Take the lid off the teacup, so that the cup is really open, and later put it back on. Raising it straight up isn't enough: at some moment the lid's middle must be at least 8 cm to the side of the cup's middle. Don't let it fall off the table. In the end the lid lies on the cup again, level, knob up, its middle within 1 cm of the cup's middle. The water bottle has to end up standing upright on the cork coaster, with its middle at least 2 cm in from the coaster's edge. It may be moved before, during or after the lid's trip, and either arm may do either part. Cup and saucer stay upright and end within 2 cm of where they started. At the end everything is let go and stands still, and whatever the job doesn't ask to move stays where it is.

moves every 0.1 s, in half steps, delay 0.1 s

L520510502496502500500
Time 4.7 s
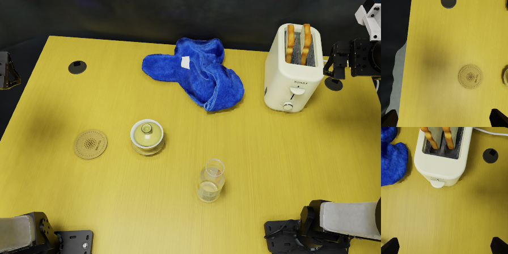C560 R583605347496589545600504501095 L405607336498590544600499505095

L542520502494506501500
L578540503487510501492
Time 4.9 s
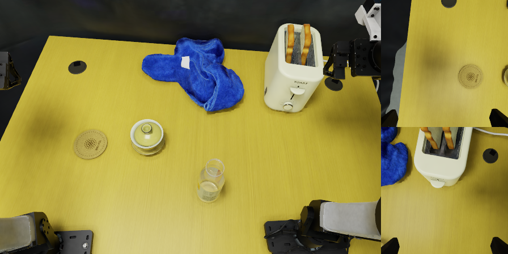C560 R583605347496589545600504501095 L408609337499591542600500503095

L599550504482510502492
L615558506479510504489
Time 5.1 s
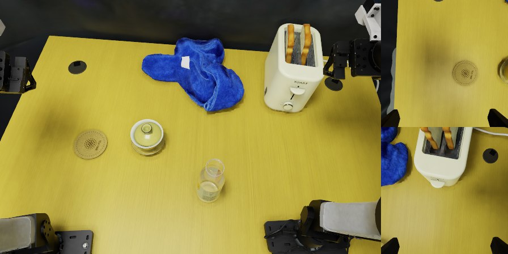C560 R583605347496589545600504501095 L417613337501593537600500496087

L619564508477506505493
L620574510475504506490
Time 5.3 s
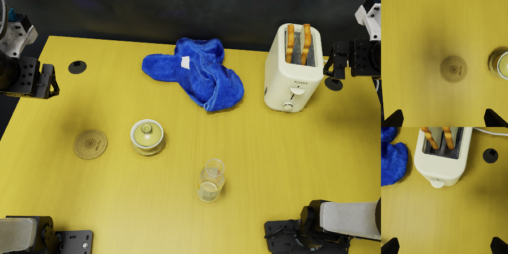C560 R583605347496589545600504501095 L428618337503595531599500489081

L621578509475504506493
L620578510476504508490
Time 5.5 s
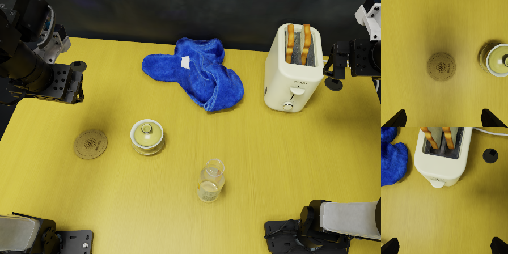C560 R583605347496589545600504501095 L439624338503597524599501484074

L621578512476504508494
L620582510476504508491
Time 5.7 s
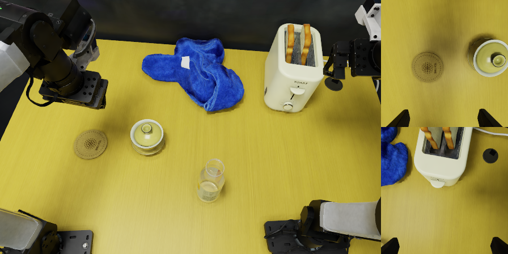C560 R583605347496589545600504501095 L450632338502599516598502479068

L621578512479506504493
L609568512482506502492
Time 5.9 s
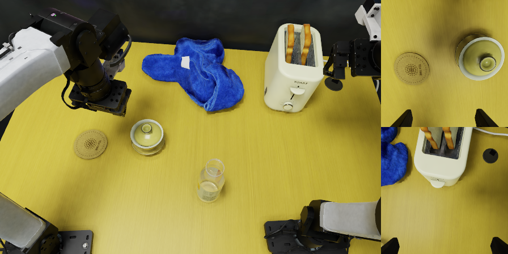C560 R583605347496589545600504501095 L460640338499600508597503476062

L597562512484506501495
L571546508487504499495
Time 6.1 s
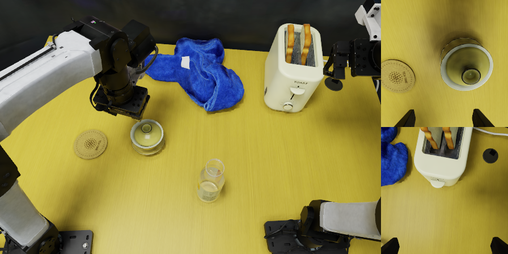C560 R583605347496589545600504501095 L468646340498600504596503473058

L552534503490502499500
L529514498493500497500
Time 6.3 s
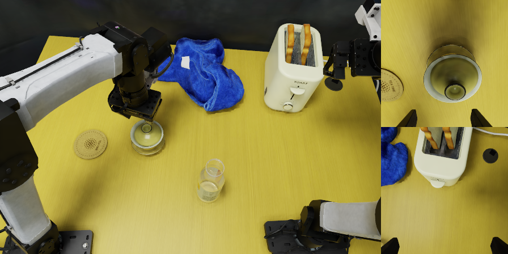C560 R583605347496589545600504501095 L472650340497600502596503471055

L518500498
L510494496
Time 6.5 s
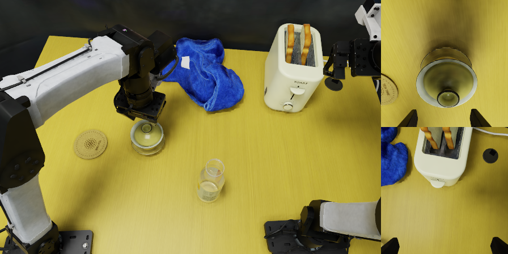C560 R583605347496589545600504501095 L474651341498600501596502471055

L507496496
L505496497
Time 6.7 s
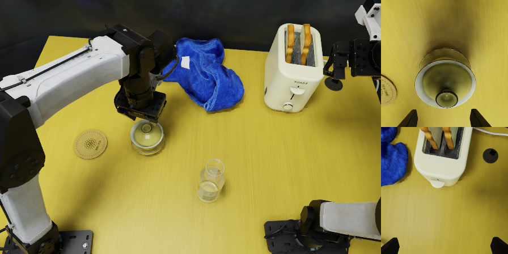C560 R583605347496589545600504501095 L474651341499600501596502471055

L505496497
L504496495
L500500493
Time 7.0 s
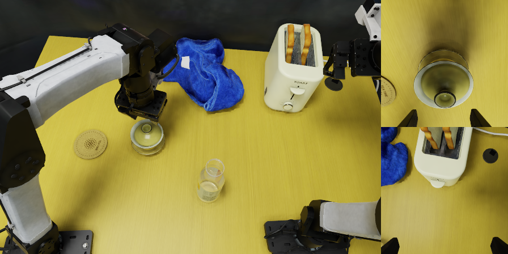C560 R583605347496589545600504501095 L475650341500600502596501471055

L497502492
L497502495
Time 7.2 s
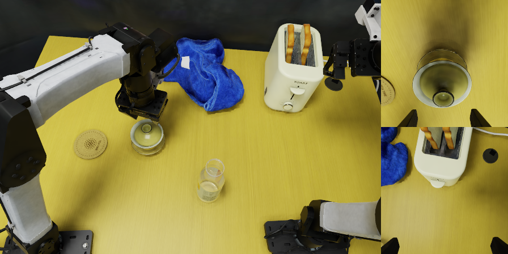C560 R583605347496589545600504501095 L475650341499600501596501471055

hold
hold
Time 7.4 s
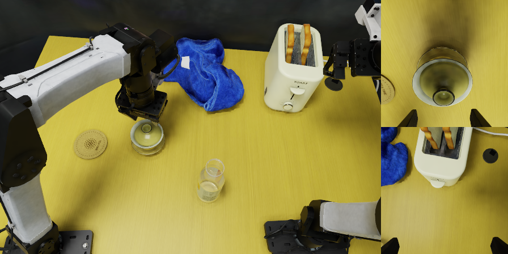C560 R583605347496589545600504501095 L475650340499600500596501471055

hold
hold
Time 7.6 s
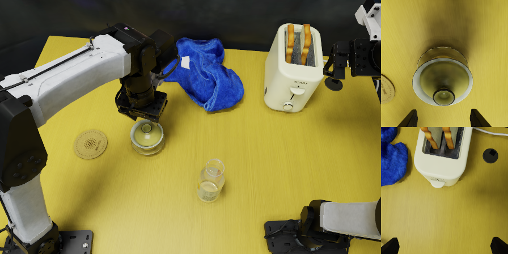C560 R583605347496589545600504501095 L475650340499600500596501471055

L498518497
L497538492
L496552490
L499552494
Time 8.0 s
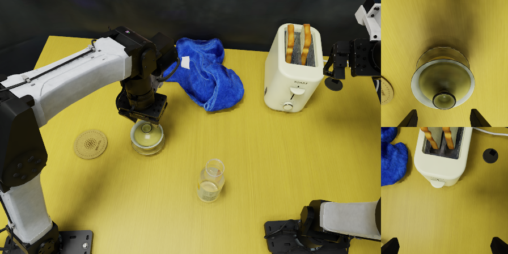C560 R583605347496589545600504501095 L474655339497600498596502471055

L504534502505500497495
L506524506507500496495
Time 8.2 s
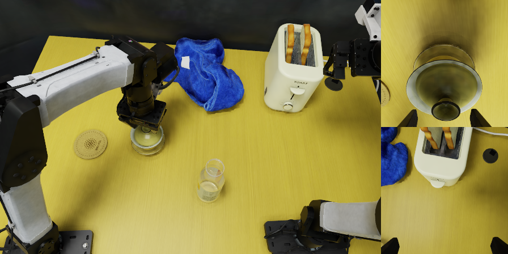C560 R583605347496589545600504501095 L474658338497600498596502471053

L503514505505500497492
L501508502503500498492
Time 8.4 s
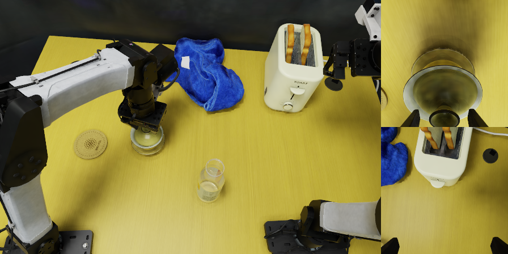C560 R583605347496589545600504501095 L474659339498600499596502471048

L500504500502500499492
L499504498502500499492
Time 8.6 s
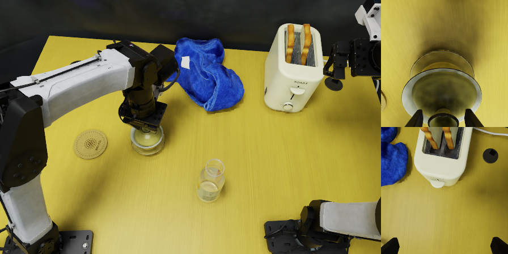C560 R583605347496589545600504501095 L474659339498600499596501471042

L497504499502500499492
L497504499502500499492
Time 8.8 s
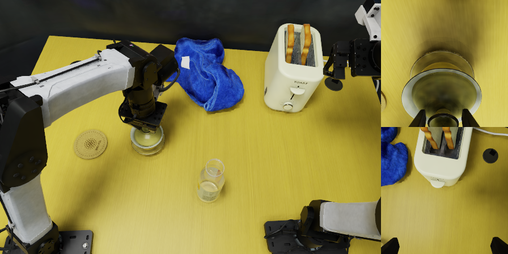C560 R583605347496589545600504501095 L474660339498600499596501471035

L499504498502500499492
L499500498502500499492
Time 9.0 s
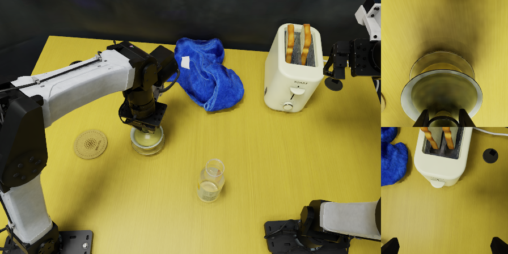C560 R583605347496589545600504501095 L474660339498600499596501471029

L498498501502500499492
L497498499500500500492
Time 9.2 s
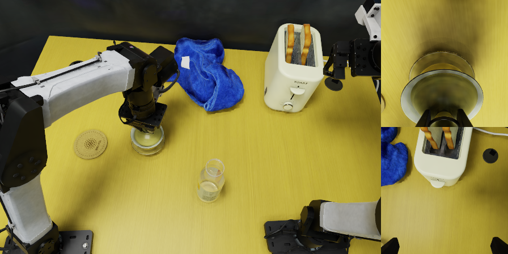C560 R583605347496589545600504501095 L474660339499600499596501471028

L499498498500500500495
L499498498500500500506
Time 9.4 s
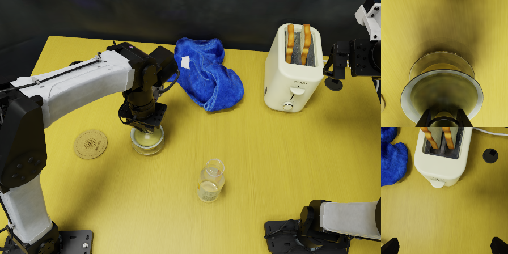C560 R583605347496589545600504501095 L474660339499600499596501471028

L499480498
L498462501
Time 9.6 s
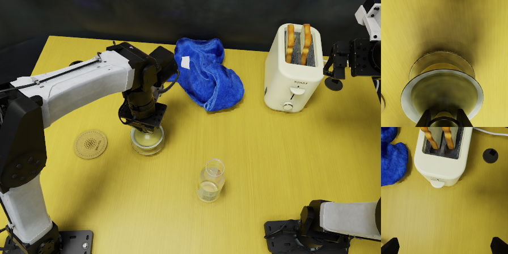C560 R583605347496589545600504501095 L474660339499600499596501471028

L481438507
L465416515
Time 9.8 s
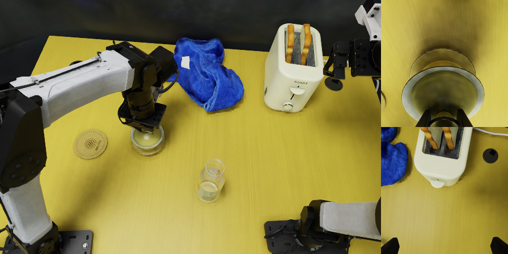C560 R583605347496589545600504501095 L474658338498600499596502471028

L424428526
L386448533
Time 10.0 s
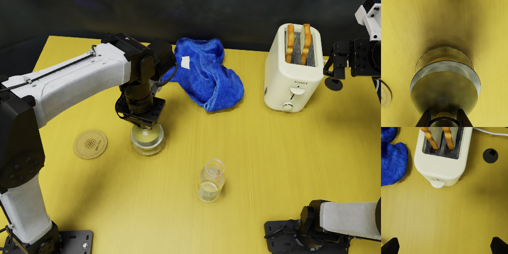C560 R583605347496589545600504501095 L471653341499600500596501472028

L378470531
L388486525498506504500
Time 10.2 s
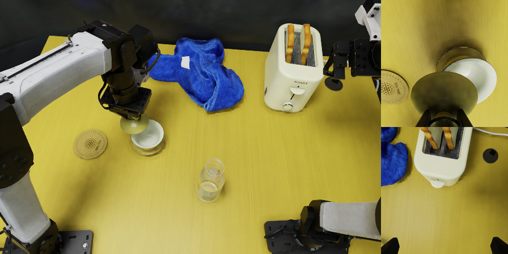C560 R583605347496589545600504501095 L460649345500600501597500476028

L420496512498510504500
L443496510498512501500
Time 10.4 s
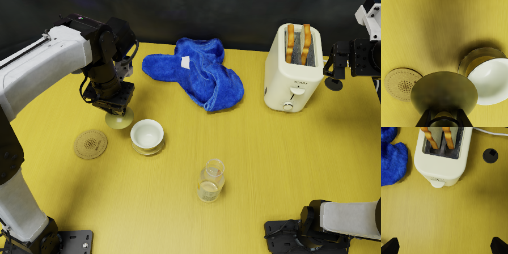C560 R583605347496589545600504501095 L453650346500600499597500475028

L465492505501510502500
L482490504501508502500
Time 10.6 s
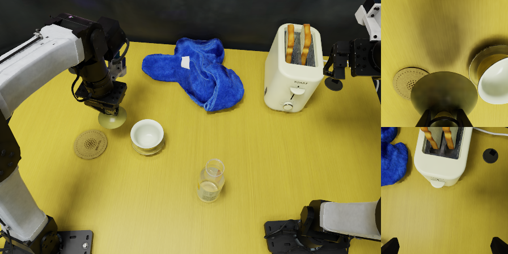C560 R583605347496589545600504501095 L450650347500600499596500474028

L491490501501506502500
L491490501
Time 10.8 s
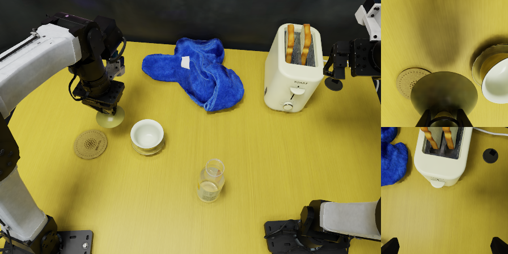C560 R583605347496589545600504501095 L450650347500600499596500472028

L491490501
L491490501
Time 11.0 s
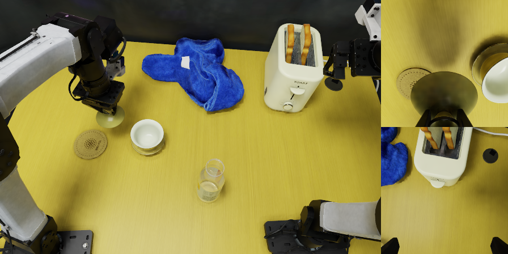C560 R583605347496589545600504501095 L450650347500600499596500472028

L491490501
L492490503
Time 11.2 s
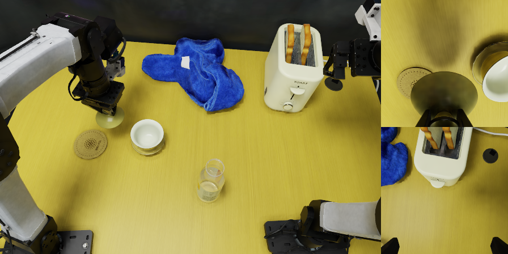C560 R583605347496589545600504501095 L449650346499600498596500471028

L496492505
L499494506
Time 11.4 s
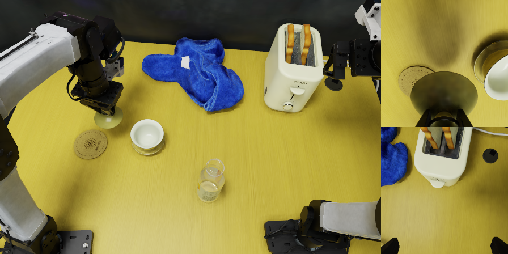C560 R583605347496589545600504501095 L448649346499600498596501471028

L501496506
L502496503
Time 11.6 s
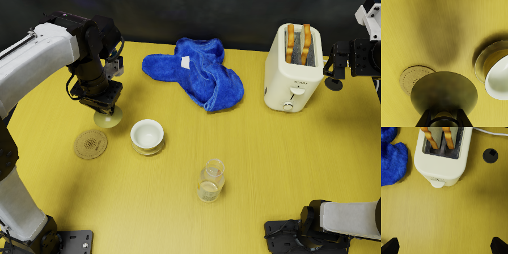C560 R583605347496589545600504501095 L449649346499600499596501471028

hold
hold
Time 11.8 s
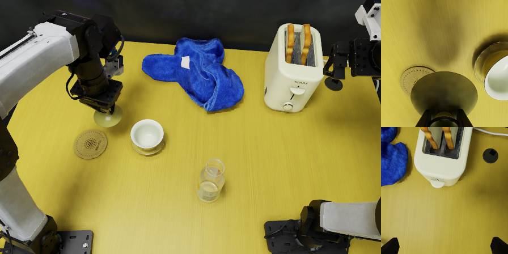C560 R583605347496589545600504501095 L449649347499600499596501471028

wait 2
L518500496
L536500489
L564500479
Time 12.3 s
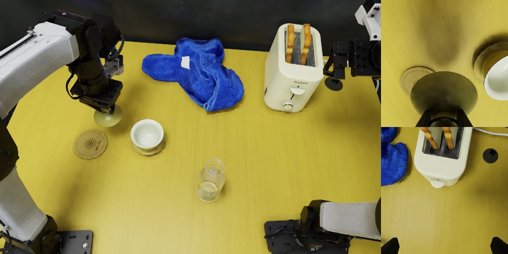C560 R583605347496589545600504501095 L449648347499600499596501471028

L588502471
L607510464
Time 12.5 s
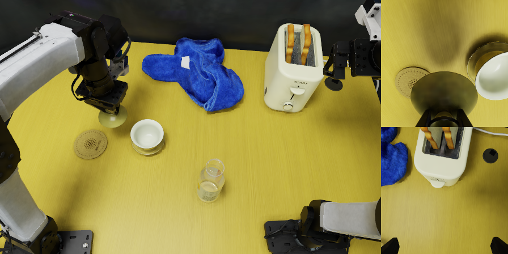C560 R583605347496589545600504501095 L456648345499600500595501469028

L614518464497494499500
L594542469496492500500
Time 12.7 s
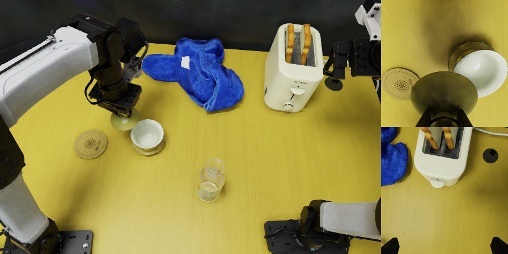C560 R583605347496589545600504501095 L465646342500600502595501467028

L573566478494490501500
L540572489494490501500
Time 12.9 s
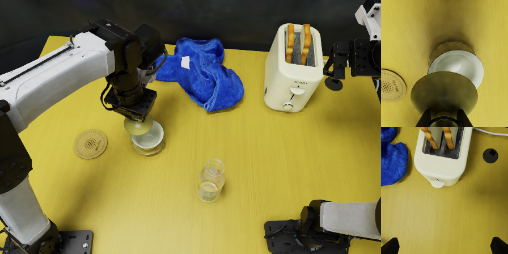C560 R583605347496589545600504501095 L472648339500600502595501467028

L520572494492492503500
L510558496493494504500
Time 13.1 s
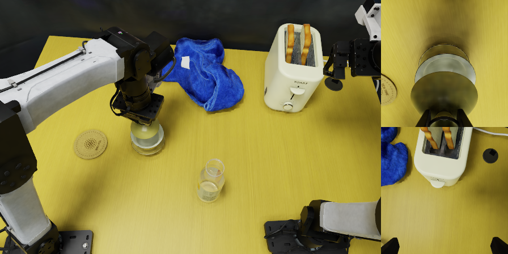C560 R583605347496589545600504501095 L473652339500600502595501469028

L510544496494496501500
L506536494494498501500
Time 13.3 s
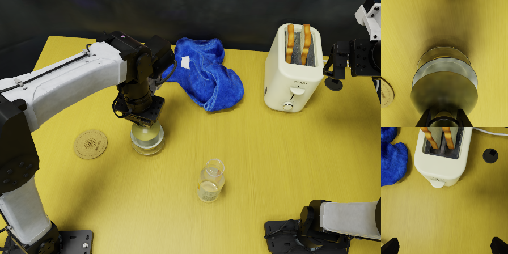C560 R583605347496589545600504501095 L474653340500600502596501470028

L505534492495498503500
L504534491493498504500
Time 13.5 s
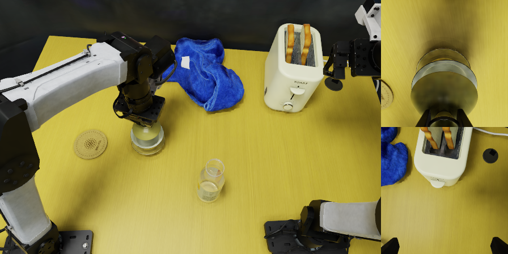C560 R583605347496589545600504501095 L474653340500600503596500471028

L504532491493498504500
L502528492493500504500
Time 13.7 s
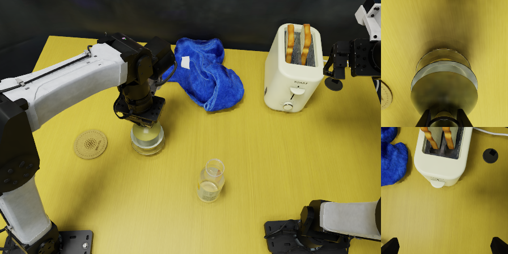C560 R583605347496589545600504501095 L474655339500600502596501472028

L503520493
L504510495
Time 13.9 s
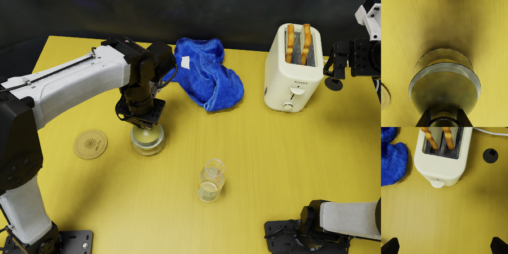C560 R583605347496589545600504501095 L474657339498600500596502472028

L503502498
hold
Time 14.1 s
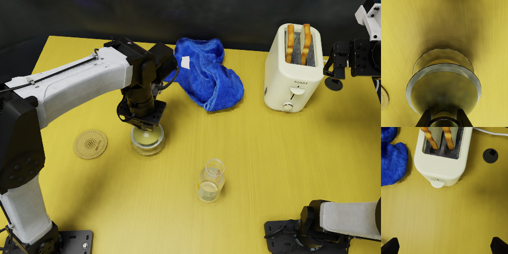C560 R583605347496589545600504501095 L474658339498600500596502471028

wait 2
L501504497
L501508497
L501510497
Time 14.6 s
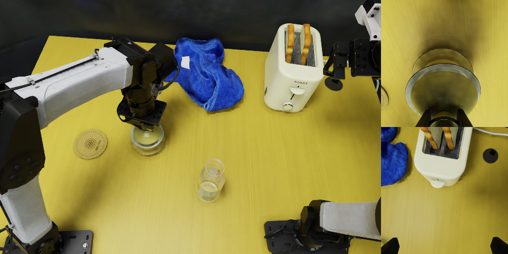C560 R583605347496589545600504501095 L474658339498600500596502471028

L500508500
L500506500502500499527
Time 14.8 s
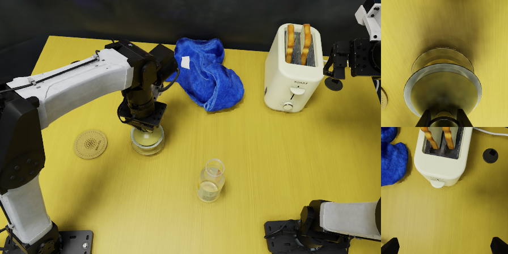C560 R583605347496589545600504501095 L474659338498600499596502471028

L501504502502500499527
L500502500500500500516
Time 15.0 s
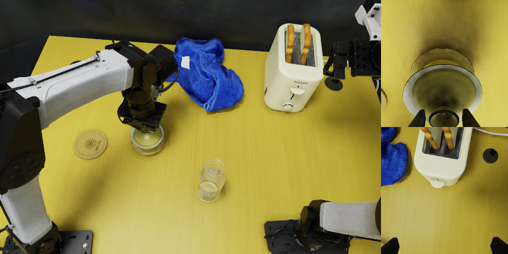C560 R583605347496589545600504501095 L474659338498600499596502471054

hold
hold
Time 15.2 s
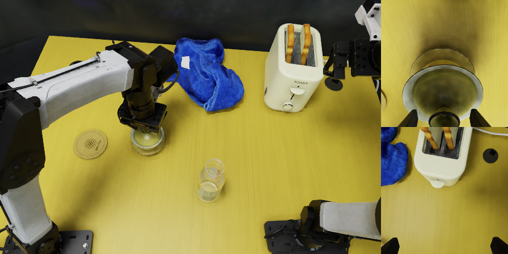C560 R583605347496589545600504501095 L474659338498600499596502471055

hold
L501478502
L501456502
L507420496507510493505
L511392491512518490505
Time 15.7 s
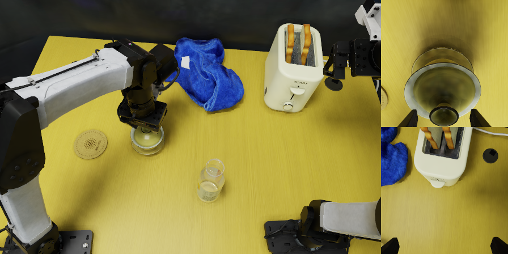C560 R583605347496589545600504501095 L475656339499600501596501471057

L524374464519528488507
L541358446524534485505
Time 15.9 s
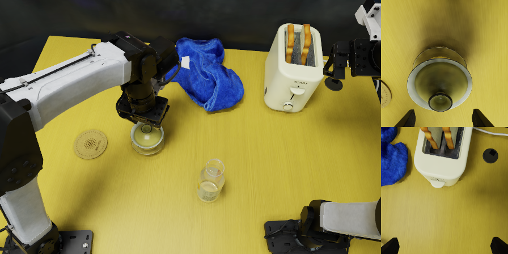C560 R583605347496589545600504501095 L477648338501600504594500466062

L560372422525538484506
L569394410524536485500
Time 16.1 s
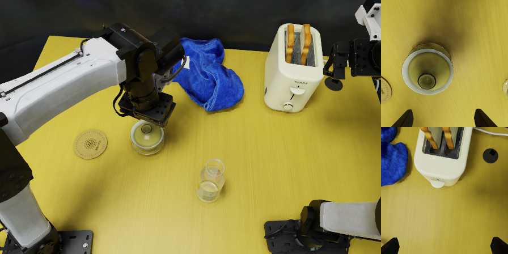C560 R583605347496589545600504501095 L483638332508599510590497456066

L574426404525534487507
L578442406525532487505
